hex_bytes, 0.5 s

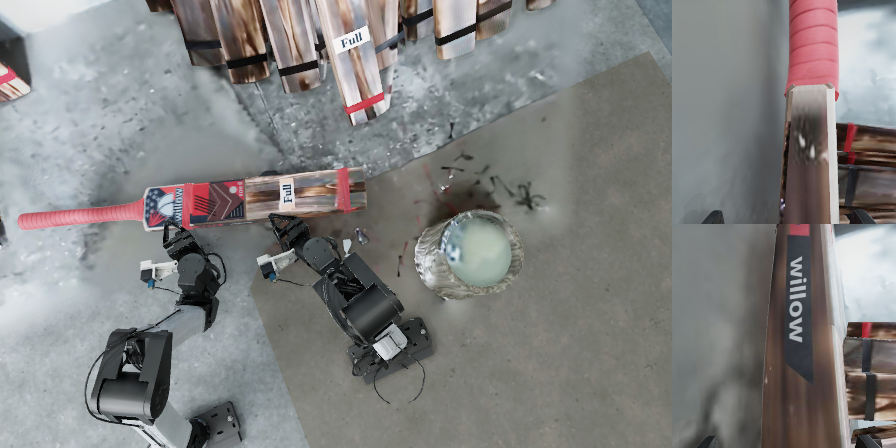R -149 902 159, -75 29 60, -5 -92 39, 65. L -403 905 147, -58 26 77, -3 -95 30, 60. Camera 947, 0 98 18, 100 0 0

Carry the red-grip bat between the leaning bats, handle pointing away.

78385D8AE8008008004DC7B98478EE79C7FC7C858B
